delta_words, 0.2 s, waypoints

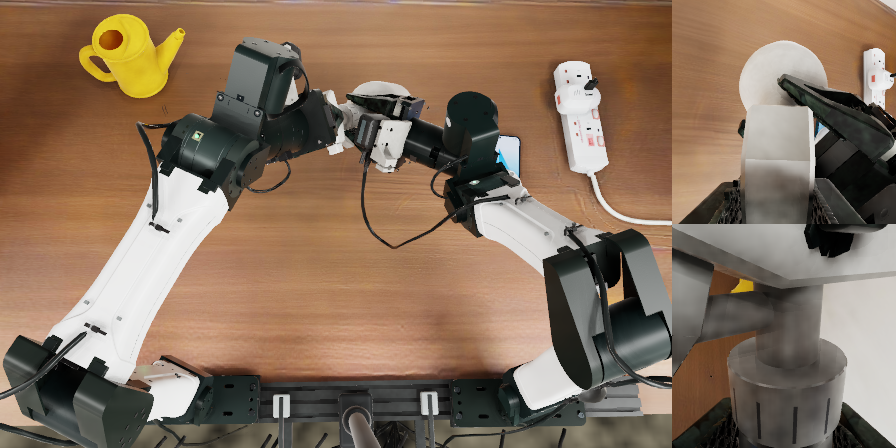R 27 721 392, -87 17 47, 25 -67 70, 37. L -12 659 349, 48 72 50, 83 -56 2, 26. Camera 929, 0 95 30, 100 0 0

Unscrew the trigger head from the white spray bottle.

R right 0 tipaway 0 close 37 L left 1 up 2 near 2 tipnear 13 ccw 19 tipright 14 close 26
